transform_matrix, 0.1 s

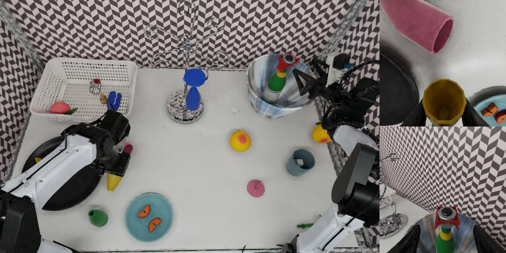R 530 -382 258, 86 51 2, 51 -86 2, 75. L 276 203 68, 7 -1 -100, -25 -97 -1, 46. Camera -12 4 851, 49 -4 -87, -2 -100 3
right matrix: -0.025 0.512 0.858 0.530 0.008 -0.859 0.513 -0.382 1.000 0.020 0.017 0.258; gripper: 0.075
left matrix: 0.966 -0.252 0.065 0.276 -0.252 -0.968 -0.010 0.203 0.065 -0.007 -0.998 0.068; gripper: 0.046

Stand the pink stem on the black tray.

right gripper: 0.076
left matrix: 0.959 -0.241 0.150 0.279 -0.240 -0.970 -0.024 0.209 0.151 -0.013 -0.988 0.083; gripper: 0.000
